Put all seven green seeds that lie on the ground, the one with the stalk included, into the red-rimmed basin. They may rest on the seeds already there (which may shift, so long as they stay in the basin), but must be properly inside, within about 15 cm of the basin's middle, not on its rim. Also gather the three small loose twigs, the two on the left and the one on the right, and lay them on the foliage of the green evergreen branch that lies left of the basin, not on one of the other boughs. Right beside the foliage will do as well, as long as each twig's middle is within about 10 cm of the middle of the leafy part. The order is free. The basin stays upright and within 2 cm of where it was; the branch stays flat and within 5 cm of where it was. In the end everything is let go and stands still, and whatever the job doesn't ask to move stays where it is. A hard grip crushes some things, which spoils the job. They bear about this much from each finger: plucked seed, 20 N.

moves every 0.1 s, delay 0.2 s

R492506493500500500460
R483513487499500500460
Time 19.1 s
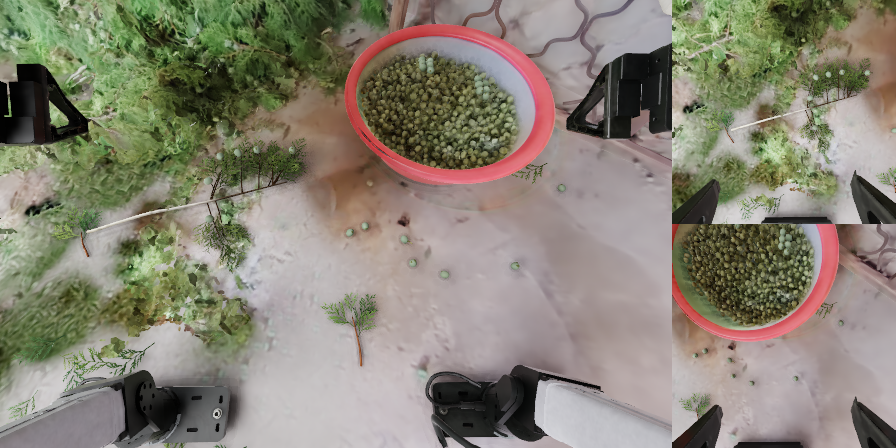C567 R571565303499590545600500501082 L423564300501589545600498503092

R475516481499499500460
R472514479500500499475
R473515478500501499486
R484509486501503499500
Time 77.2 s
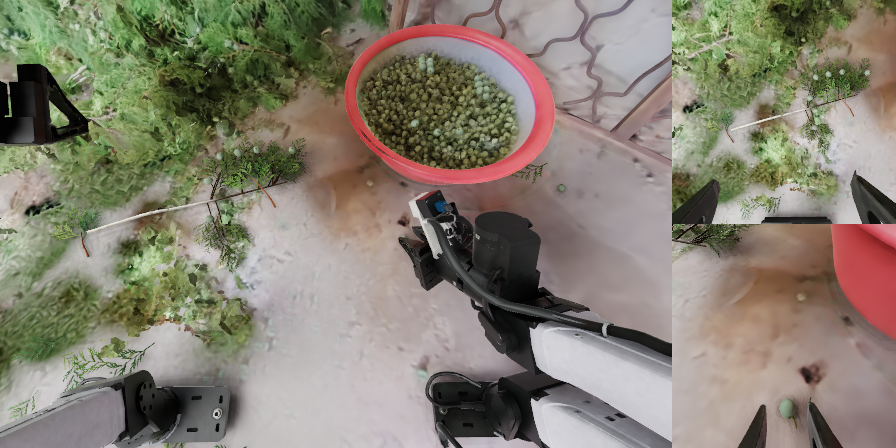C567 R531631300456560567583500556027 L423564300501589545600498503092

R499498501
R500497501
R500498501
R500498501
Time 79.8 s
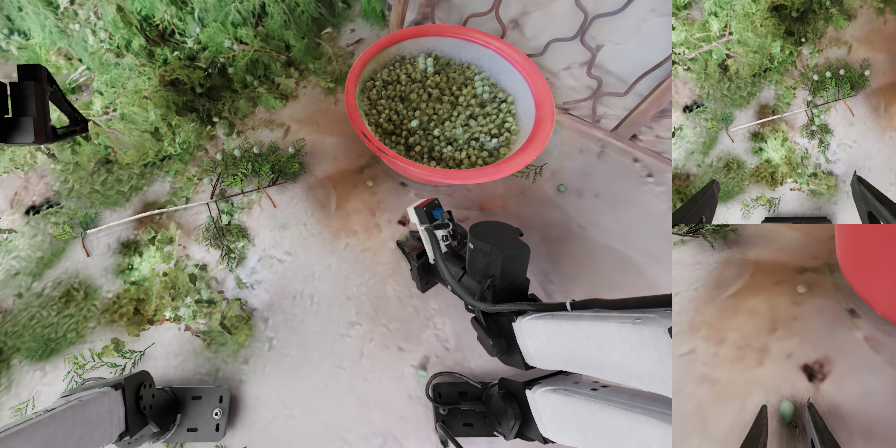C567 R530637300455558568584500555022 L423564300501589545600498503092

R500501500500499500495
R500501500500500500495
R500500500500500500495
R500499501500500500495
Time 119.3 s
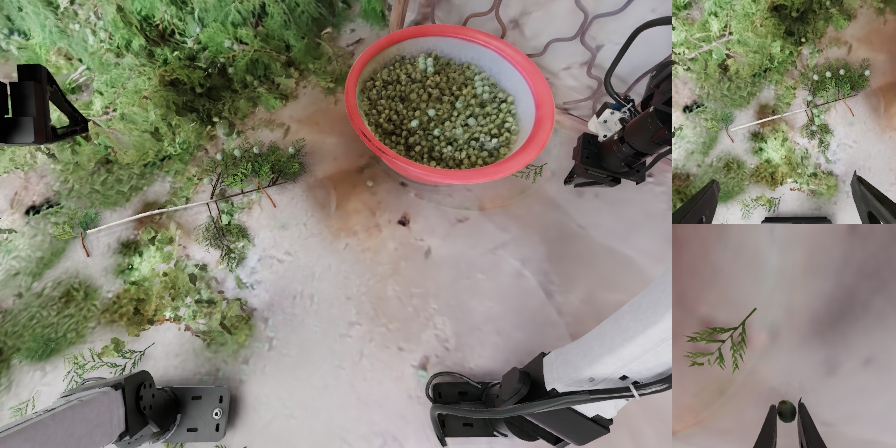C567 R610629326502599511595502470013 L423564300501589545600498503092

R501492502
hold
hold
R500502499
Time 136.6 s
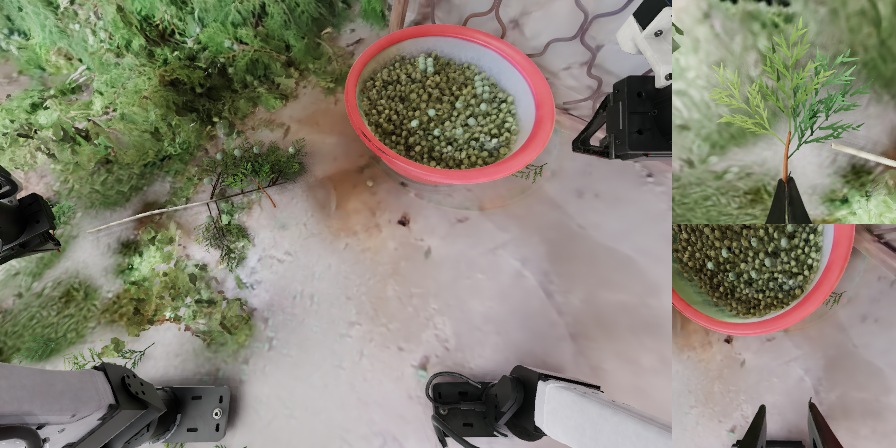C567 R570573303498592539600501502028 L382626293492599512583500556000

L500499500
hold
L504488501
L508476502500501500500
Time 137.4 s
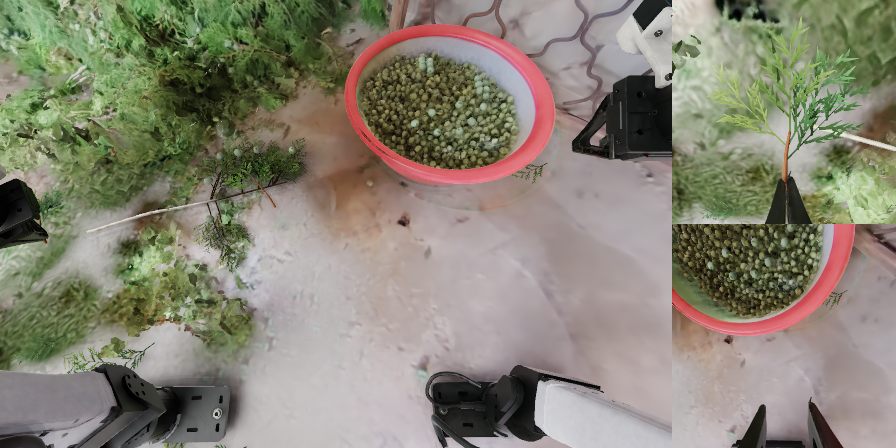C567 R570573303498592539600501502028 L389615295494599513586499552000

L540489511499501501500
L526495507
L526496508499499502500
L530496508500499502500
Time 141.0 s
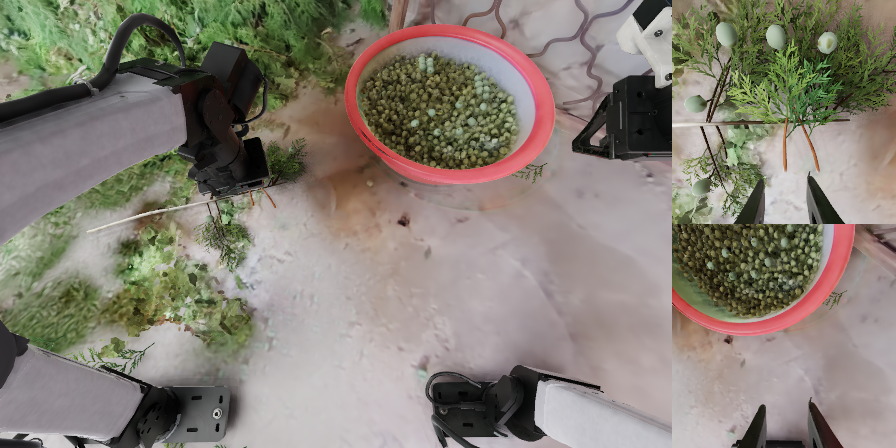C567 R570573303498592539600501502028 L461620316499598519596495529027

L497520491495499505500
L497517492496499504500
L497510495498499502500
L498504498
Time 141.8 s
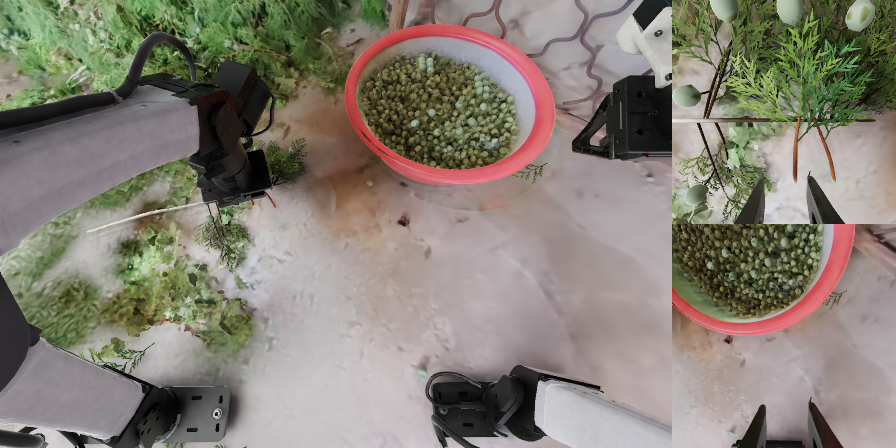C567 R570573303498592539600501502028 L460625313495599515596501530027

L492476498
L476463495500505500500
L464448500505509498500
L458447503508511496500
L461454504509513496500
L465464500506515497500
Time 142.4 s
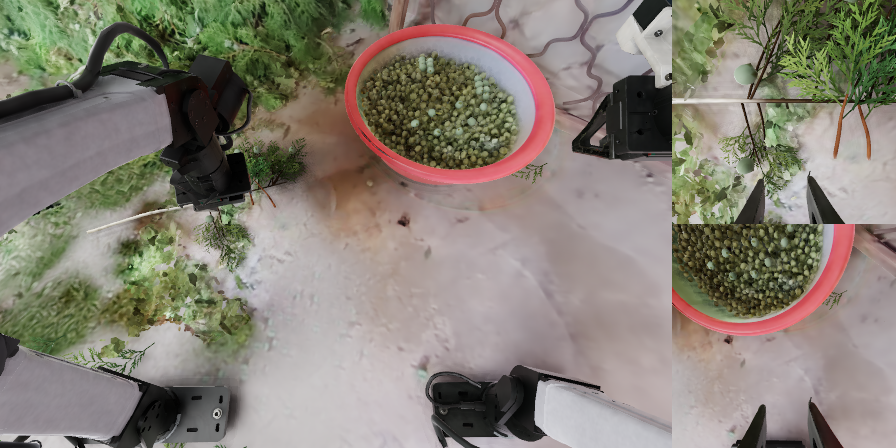C567 R570573303498592539600501502028 L447616309493599511596504527027

L479474500504513497500
L478476499504513497500
L473476498505512497500
L464473496505512497500
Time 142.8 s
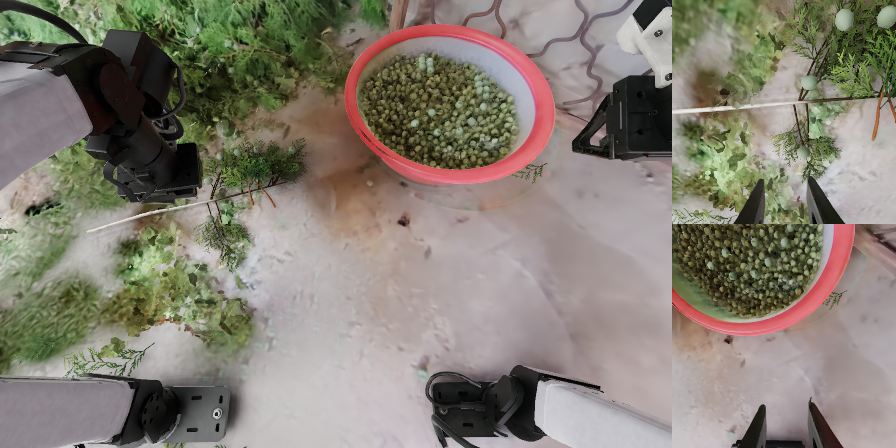C567 R570573303498592539600501502028 L438612307495599511598503519027

L475476497506511497500
L476478498506512497500
L473479497505513497500
L464479494505513498500
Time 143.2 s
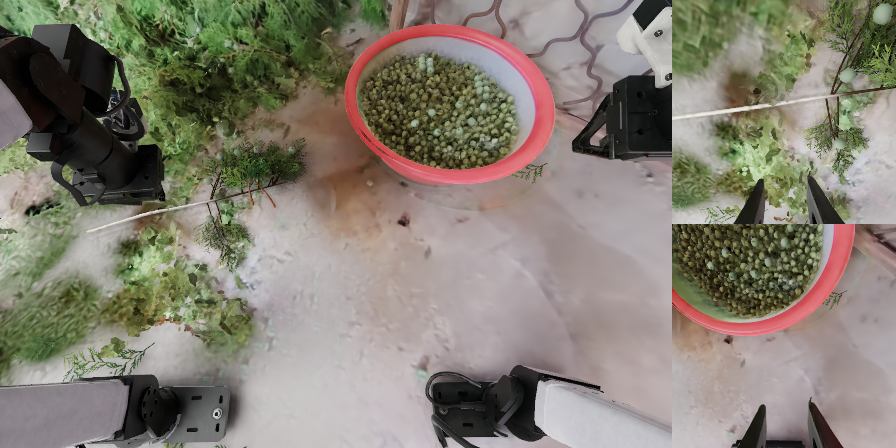C567 R570573303498592539600501502028 L427609304496599511599502512027

L475479499506512498500
L475478501507512498500
L471477500508513498500
L463478497507513499500
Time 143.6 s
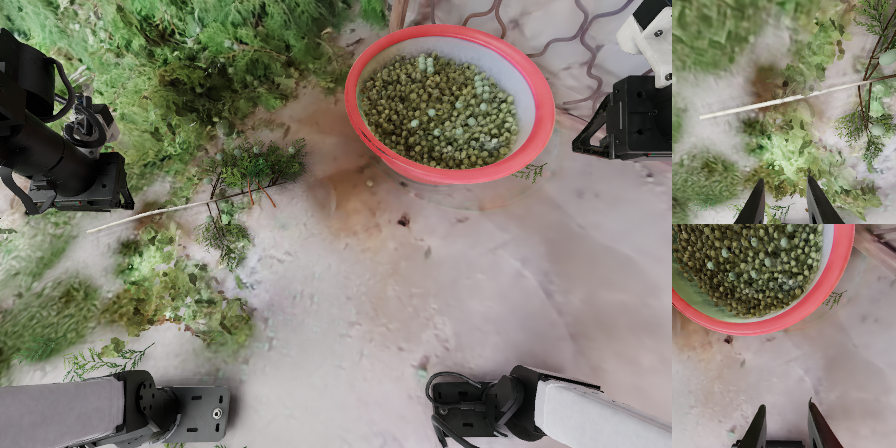C567 R570573303498592539600501502028 L417609301499600509600501505027

L475480500507512499500
L474483501507513499500
L470485500506513498500
L461486497505513499500
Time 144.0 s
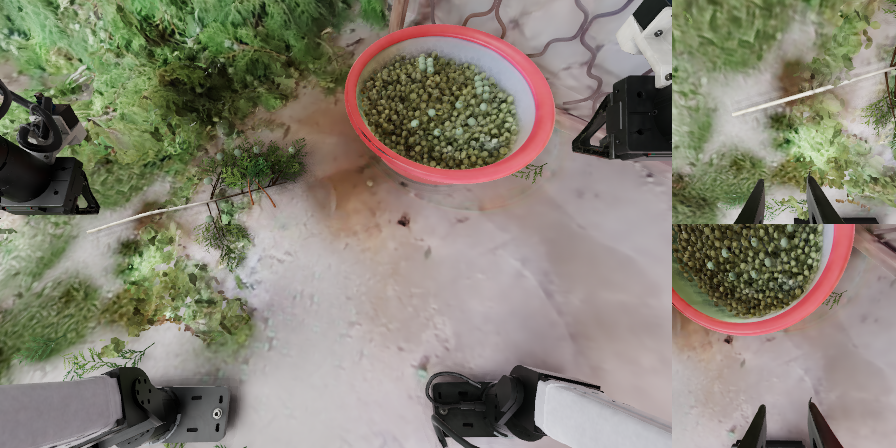C567 R570573303498592539600501502028 L406606298500599511600500498027

L473489501505511499500
L473490500505512499500
L469490499505512498500
L460490497505513499500
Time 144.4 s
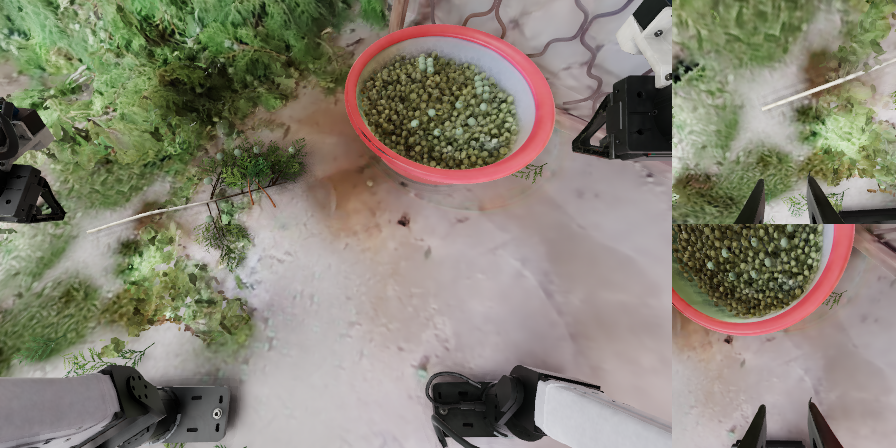C567 R570573303498592539600501502028 L395606295502599511600499491027

L472491501505511499500
L473492501506512499500
L469493500506512499500
L459494497506512499500
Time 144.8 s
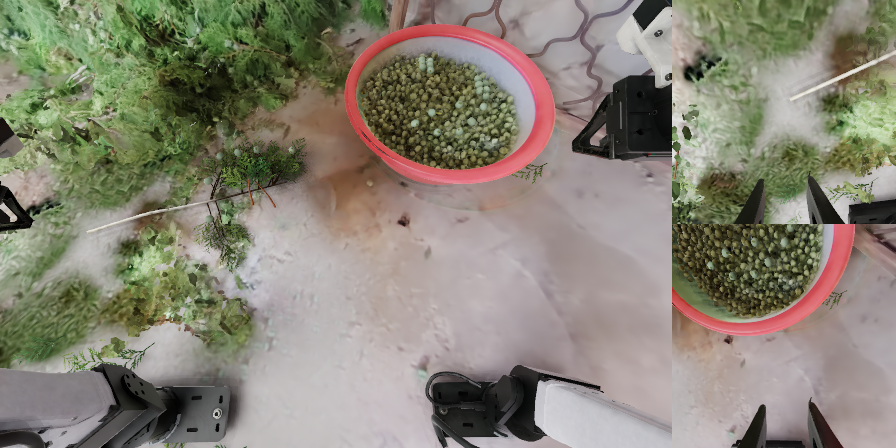C567 R570573303498592539600501502028 L384606293503599511599498484027

L471493499505511500500
L472495500505511500500
L468495499506512500500
L459498497506511500500
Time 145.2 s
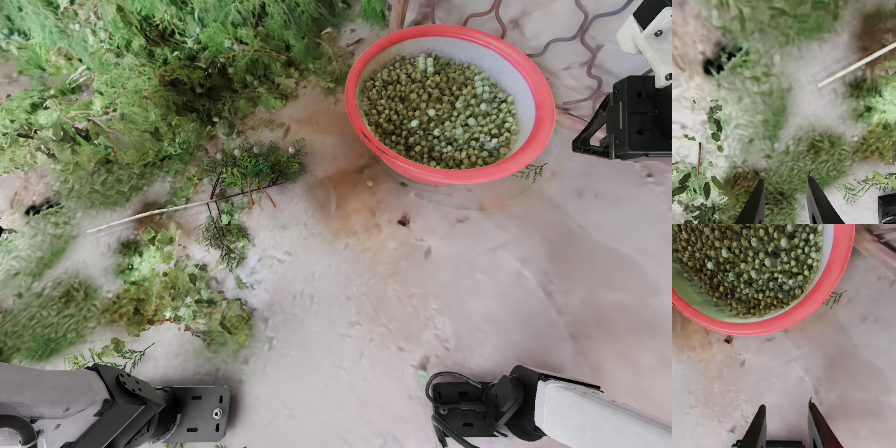C567 R570573303498592539600501502028 L374608290505599511597498476027

L470497498505510500500
L471499499505511500500
L468500499506511500500
L459503496506511500500
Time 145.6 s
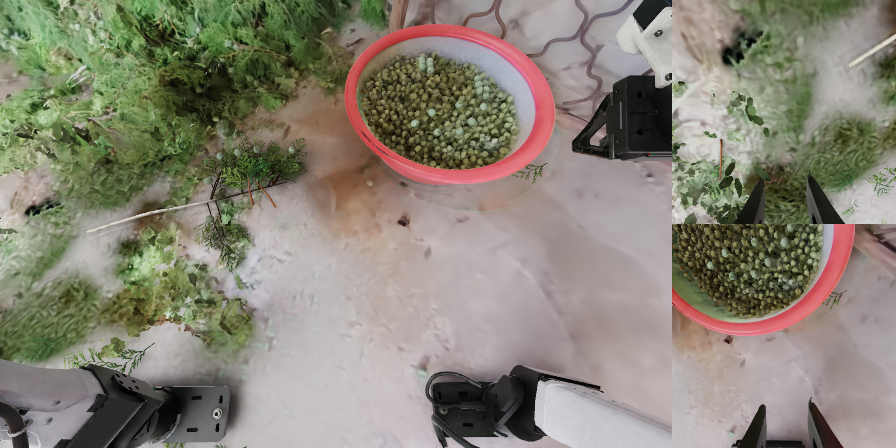C567 R570573303498592539600501502028 L363610288507599511595497469027

L471501497505509499500
L472504499505510500500
L470506500506510501500
L463512497506511501500
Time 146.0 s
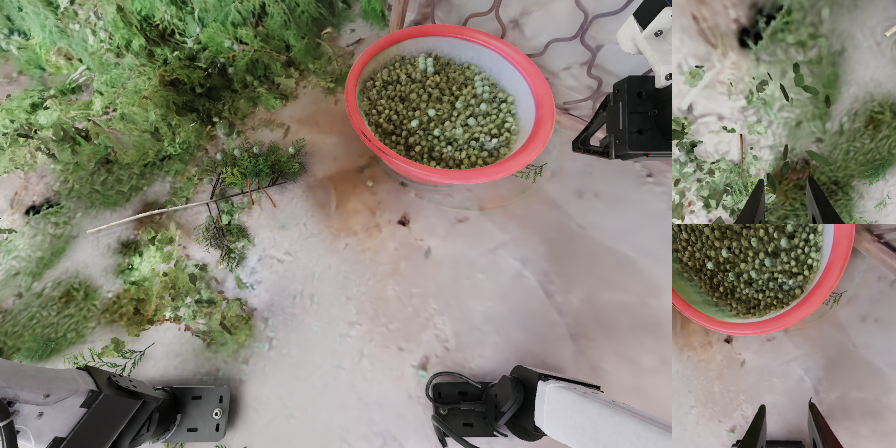C567 R570573303498592539600501502028 L352614285508599510593496462027

L473508497505508500500
L476512499505508500500
L478512501506508501500
L477516501506508501500
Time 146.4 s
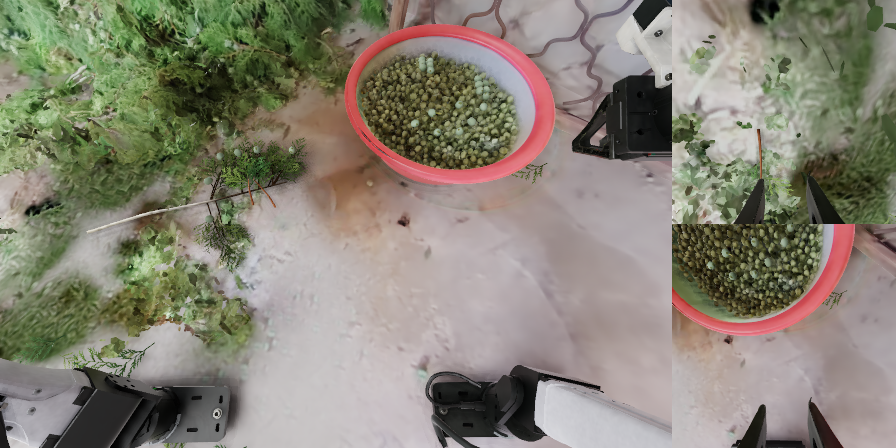C567 R570573303498592539600501502028 L344621283510599510590495456027

L479515500505507500500
L483508502505505501500
L487504504506504502500
L489503504506502502500
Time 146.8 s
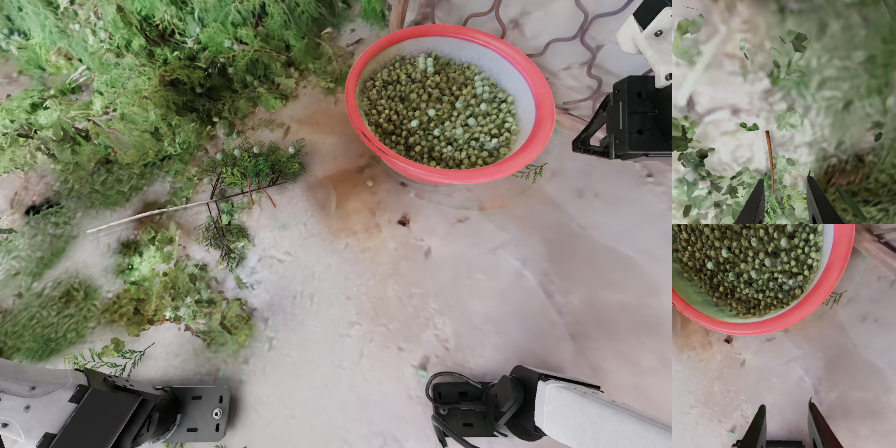C567 R570573303498592539600501502028 L339628281512599509587494451027

L492505503505502501500
L495507501505501499500
L497509501504501498500
L499510500504501498500
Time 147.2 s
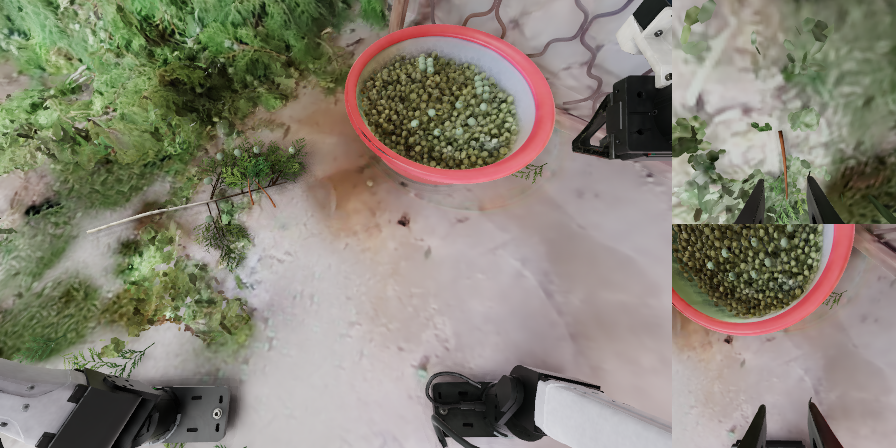C567 R570573303498592539600501502028 L336630282508599511586498449027

L499511500504501497500
L500510500504500497500
L500507500504500497500
L501503501504500498500
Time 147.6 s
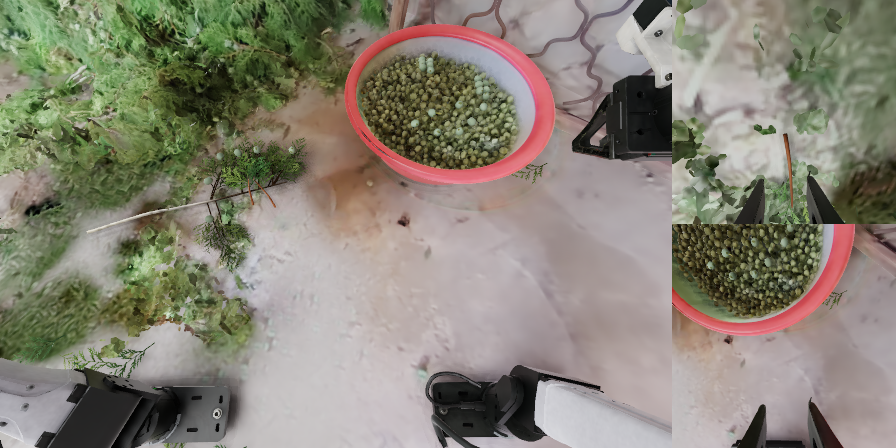C567 R570573303498592539600501502028 L336632282509599511586498449027

L501502501504500498500
L502501501504500498500
L501500501504500498500
L501500501503501498500
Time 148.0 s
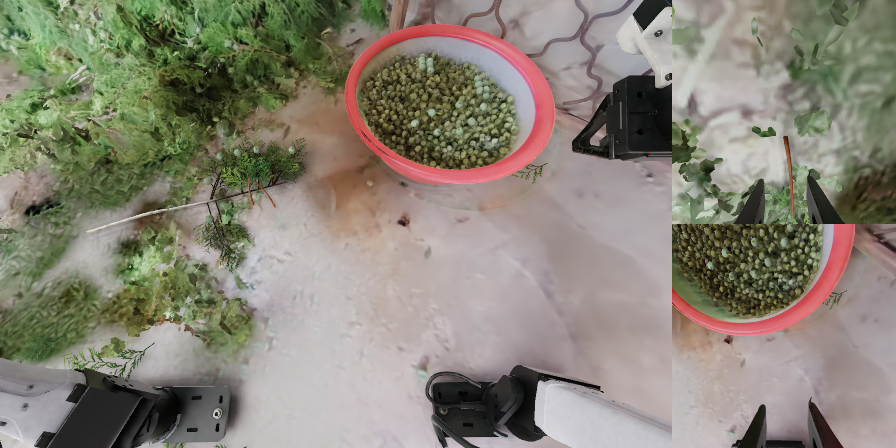C567 R570573303498592539600501502028 L336633282509599511586498449027

hold
hold
hold
hold
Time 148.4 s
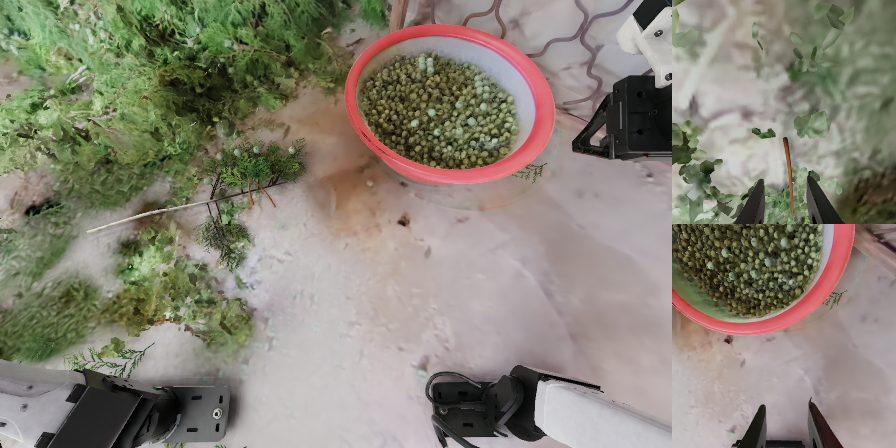C567 R570573303498592539600501502028 L336634282510598514586498449027

L499506500500494500500
L499512499501489500500
L502517498500488499500
L505518496499490498500
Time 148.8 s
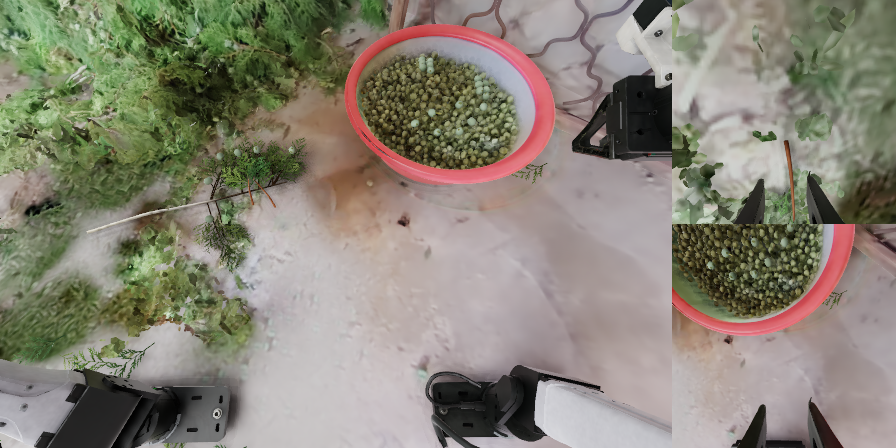C567 R570573303498592539600501502028 L335635283509598515587500450027

L503511498499493498500
L503507499499495499500
L503506498499496499500
L503506498499497499500
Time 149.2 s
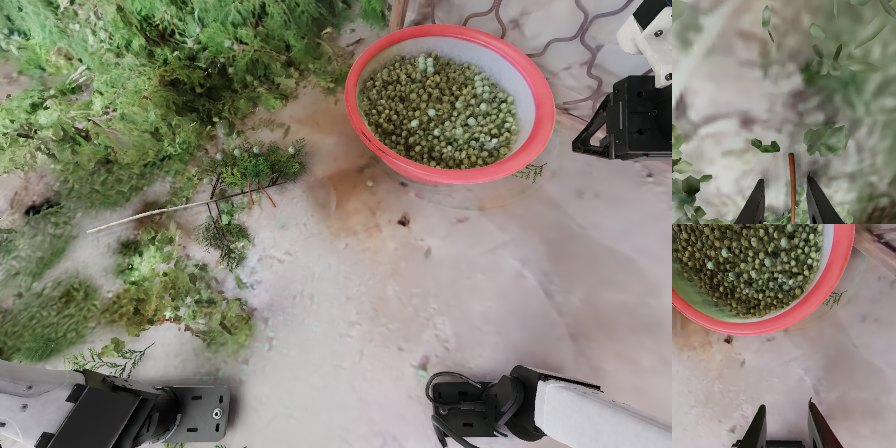C567 R570573303498592539600501502028 L336639282509598516590499456027

L504506498499498499495
L504506498499498499495
L504506497499498498492
L505506497498498498492
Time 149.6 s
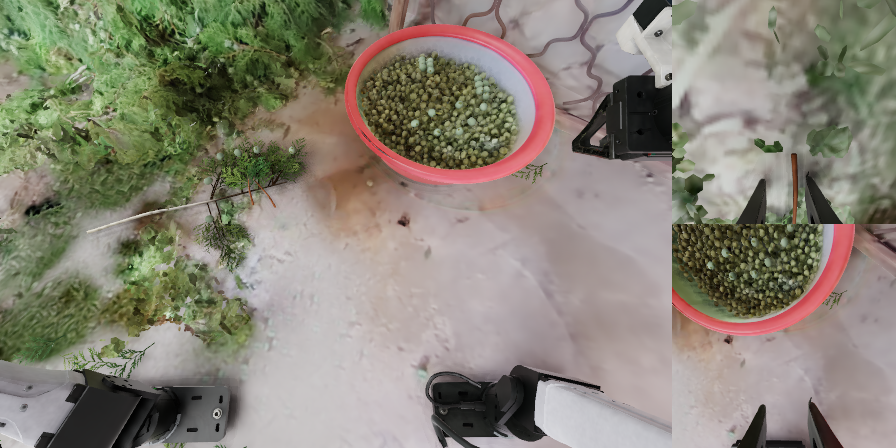C567 R570573303498592539600501502028 L335639283508598517590500457023

L505506497498498498492
L505506497498498498493
L506506497498498498494
L506506496498499498495
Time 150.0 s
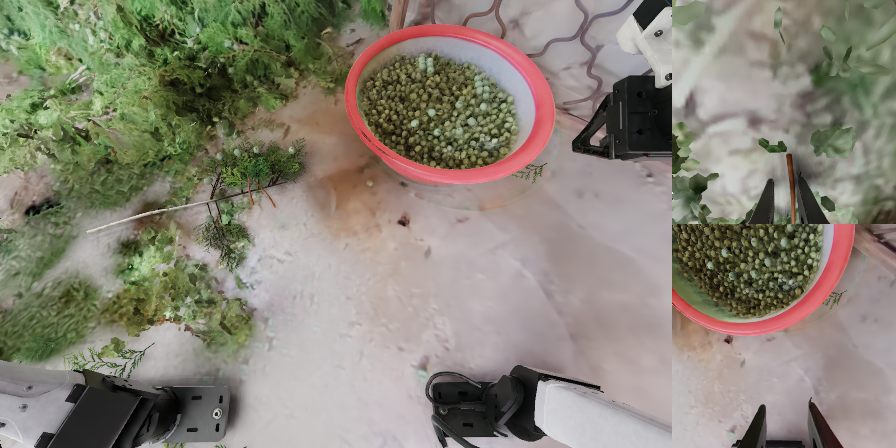C567 R570573303498592539600501502028 L334639283507598518591501458012

L507506496498499497495
L508506496497499497495
L508506495497499497500
L508506495497499497500
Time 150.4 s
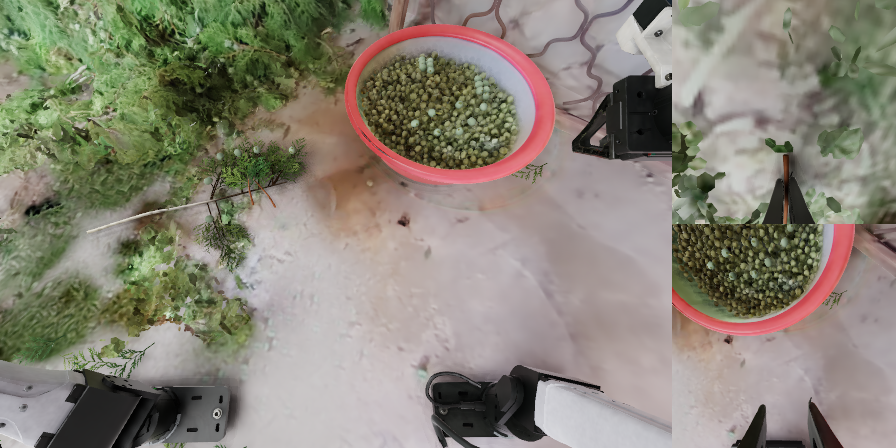C567 R570573303498592539600501502028 L334639283506598518591502458000

L508506495497499497500
L508506495497499497500
L508500495497499497506
L508495495497499497500
L508483495497499497500
L502470498
L495471501500500503500
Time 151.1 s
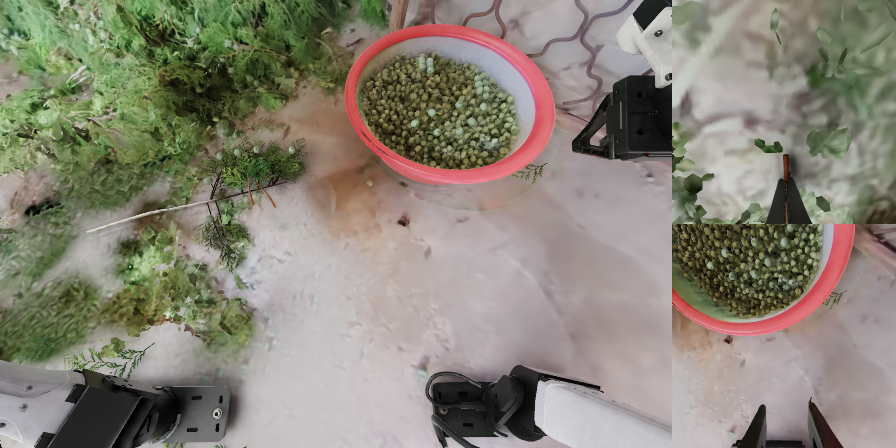C567 R570573303498592539600501502028 L338638281514598515591494459000

L485473505502500508500
L487478504502500507500
L488479504501500507500
L487479504501500507500
